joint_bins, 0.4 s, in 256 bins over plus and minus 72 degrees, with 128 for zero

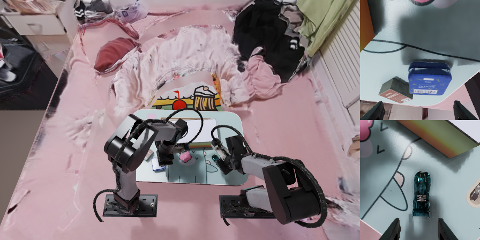R joints 14 76 14 -8 -8 -21, 195 -157 65, 30 21 -93, 60 -80 1, 46. L joints -34 108 51 -45 -12 40, 218 126 69, -4 29 -96, -97 -24 -3, 82. Camera -112 13 995, 49 2 -87, 1 -100 -2

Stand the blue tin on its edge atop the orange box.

127 128 128 128 127 128 124 128 128 128 128 128 127 224
